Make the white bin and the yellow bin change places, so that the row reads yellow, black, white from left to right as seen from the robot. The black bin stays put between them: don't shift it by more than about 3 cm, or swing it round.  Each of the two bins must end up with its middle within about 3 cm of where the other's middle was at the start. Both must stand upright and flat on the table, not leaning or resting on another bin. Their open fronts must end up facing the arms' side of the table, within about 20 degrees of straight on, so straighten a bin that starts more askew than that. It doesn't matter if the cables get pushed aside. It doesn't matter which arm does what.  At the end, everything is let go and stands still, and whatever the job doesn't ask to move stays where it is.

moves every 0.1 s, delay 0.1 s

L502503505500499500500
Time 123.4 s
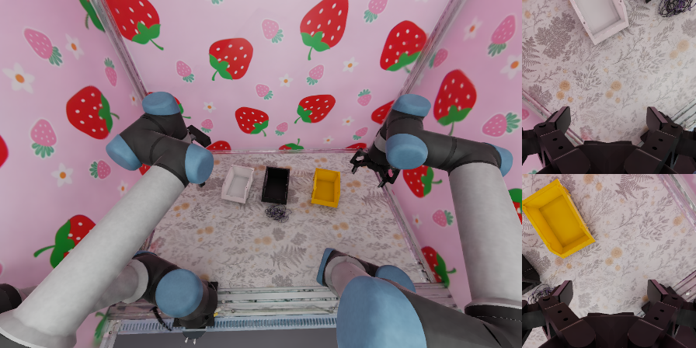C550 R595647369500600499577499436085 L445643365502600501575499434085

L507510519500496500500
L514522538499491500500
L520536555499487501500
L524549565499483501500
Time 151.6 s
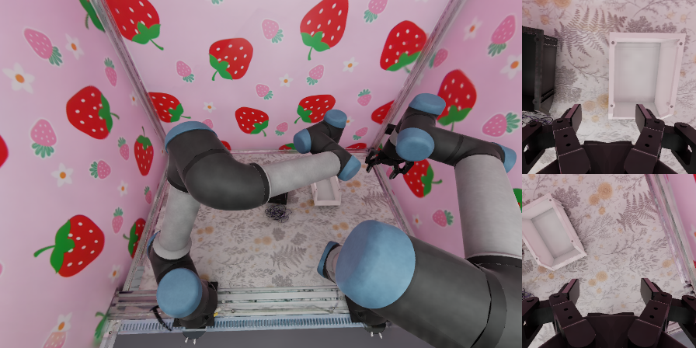C550 R612652380500600500592500460070 L565679402500600499600500503065

L500497500
L500498500
hold
hold
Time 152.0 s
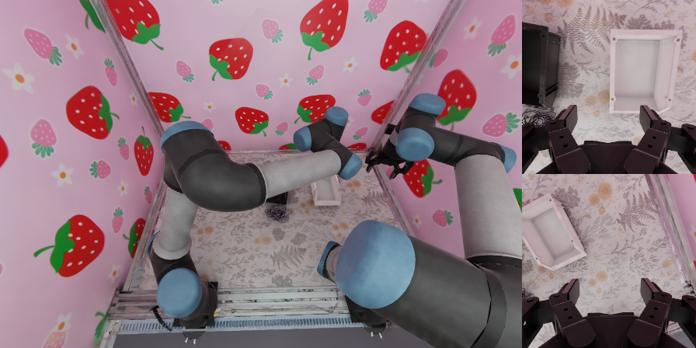C550 R612652380500600500592500460070 L565677401500600499600500503070

hold
hold
hold
hold
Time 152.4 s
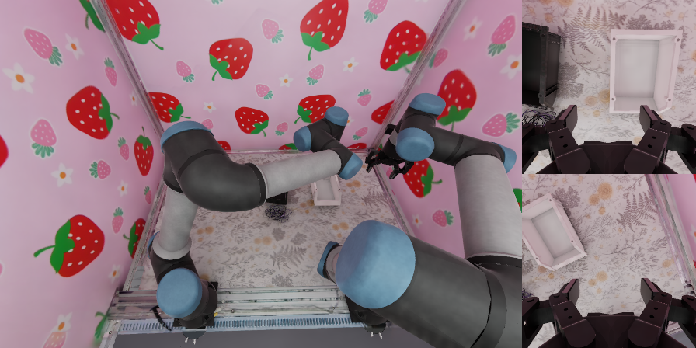C550 R612652380500600500592500460070 L565677401500600499600500503070

hold
hold
hold
hold
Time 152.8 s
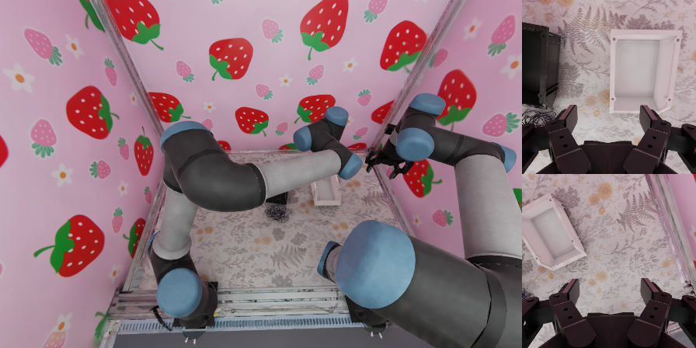C550 R612652380500600500592500460070 L565677401500600499600500503070

hold
hold
hold
hold
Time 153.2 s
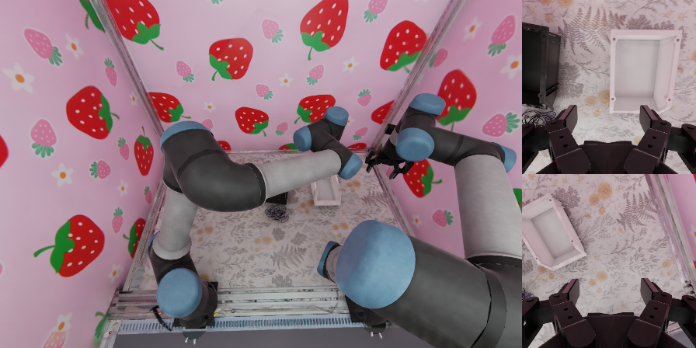C550 R612652380500600500592500460070 L565677401500600499600500503070

done
